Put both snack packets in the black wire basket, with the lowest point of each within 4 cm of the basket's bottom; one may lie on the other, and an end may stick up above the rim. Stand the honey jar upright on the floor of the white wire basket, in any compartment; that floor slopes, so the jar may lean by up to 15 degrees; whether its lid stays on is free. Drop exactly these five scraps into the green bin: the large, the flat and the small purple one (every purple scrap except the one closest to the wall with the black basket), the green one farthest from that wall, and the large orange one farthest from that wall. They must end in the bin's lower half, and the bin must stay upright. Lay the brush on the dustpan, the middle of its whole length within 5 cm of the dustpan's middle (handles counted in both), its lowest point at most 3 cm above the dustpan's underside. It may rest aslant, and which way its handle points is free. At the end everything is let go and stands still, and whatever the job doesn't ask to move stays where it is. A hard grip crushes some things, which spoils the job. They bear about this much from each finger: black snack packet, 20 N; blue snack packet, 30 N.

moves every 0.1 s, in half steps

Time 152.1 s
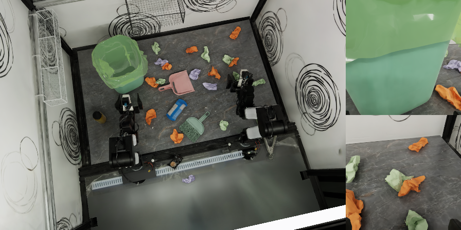C576 R592814387493529595600504506092 L444806354492515599600500509092

R466498502486496514478
R431494505470494530478
R403490501456494541488
R396492496448498544500
R400522475432504540500
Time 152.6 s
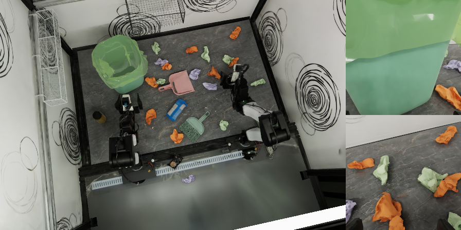C576 R576810389480542589596524511070 L444806354492515599600500509092

R402546461421508534500
R402548449416516527500
R401550443415520521500
R402550429414526511500
R406548417415530503500
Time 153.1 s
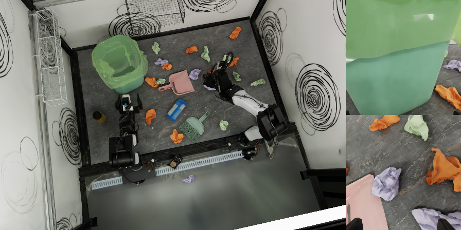C576 R553813383472570565591541496070 L444806354492515599600500509092

R407538405418538493500
R412530398423542484500
R420526387429548473500
R431524378436550463500
R448520372445552455500
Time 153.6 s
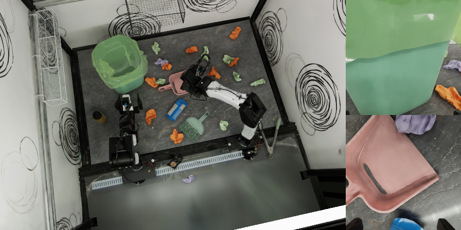C576 R522816365485594531589527463070 L444806354492515599600500509092

R462516370454550448500
R488510388467544447500
R510506409478538451500
R533502436485530458500
R542498455491524462500
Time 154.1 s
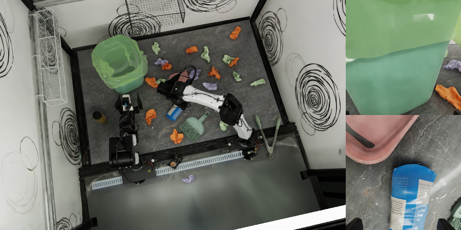C576 R510818347506599515583503444070 L444806354492515599600500509092

R529500480495516479500
R511502495499508492500
R508504497499504496500
R508504497
R513504494499502492500
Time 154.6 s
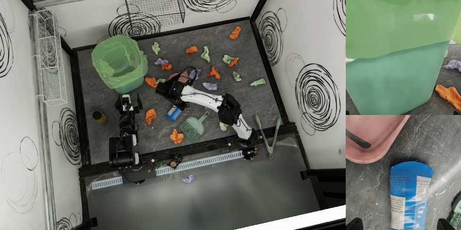C576 R510818347507599515580503440070 L444806354492515599600500509092

R517504492497502492500
R519504492497502490500
R519504492497500490500
R519504492497500490500
R519504492497500490500
R519504492497500490500
R519504492497500490500
R519504490497500490500
R519504492497500490500
R517504492497500490500
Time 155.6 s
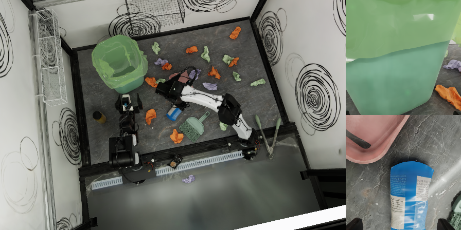C576 R510818347508599515580503440070 L444806354492515599600500509092

R517504494497500492500
R515504494497500492500
R513504494497500492500
R515504494499500492500
R513504496499500492500
R513504496499502494500
R513504496499500494500
R513504496499500492500
R513504496499500492500
R513504496499500494500
R513504496499500494500
R513504496499500492500
R521548495497498490500
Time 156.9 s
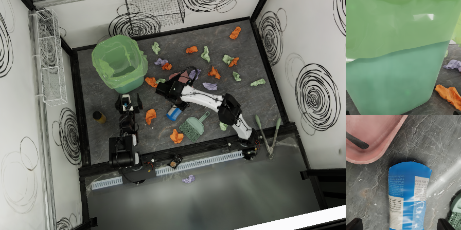C576 R510818347508599514580502440070 L444806354492515599600500509092

R531590494498496488500
R533612496498494488500
R518604504501494494500
R498578512504494501500
R494566513504496503500
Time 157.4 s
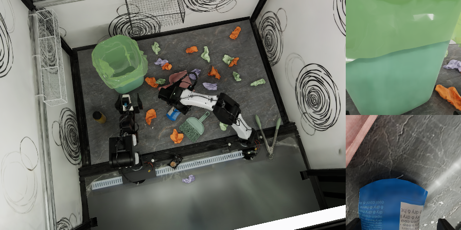C576 R514834345512598513581498441070 L444806354492515599600500509092

R503550506
R508528503
R505508505501498496495
R505504505500498498495
R508504503501498496494
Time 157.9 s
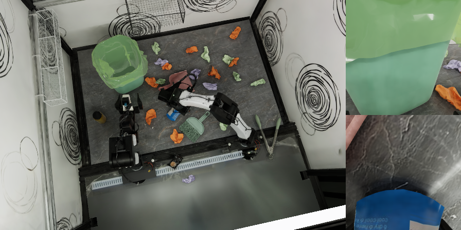C576 R514839346511598513581499441065 L444806354492515599600500509092

R508504503501498496494
R510504501499498496494
R512504502499498494494
R512504502499498494494
R512504502499498494494
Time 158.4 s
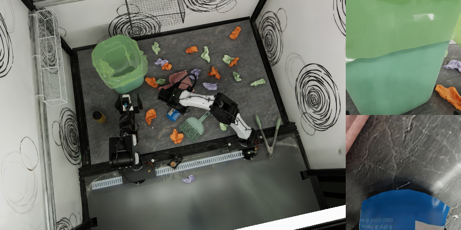C576 R513839346511598514581499441056 L444806354492515599600500509092

R512504502499498494494
R512504502499498494495
R512504502499498494495
R512462502499498494507
R510420501501500496500
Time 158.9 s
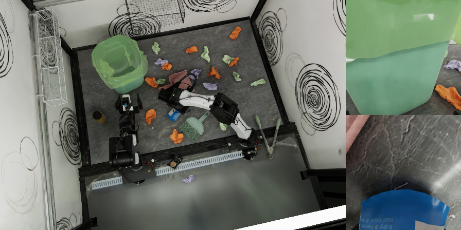C576 R514837346512598513581497442055 L444806354492515599600500509092

R508380501
R506354501
R506388501503500504500
R508430499
R512464498
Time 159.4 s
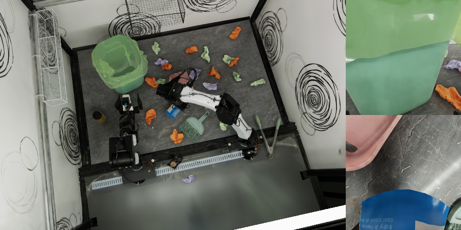C576 R513823347512598513581498442055 L444806354492515599600500509092

R508478499
R508480499
R506480499
R506478501
R506480501
R506480501
R506480501
R506480501
R506478501
R506480501
R506480501
R506480501
R498420514508492515500
R490358529514482528500
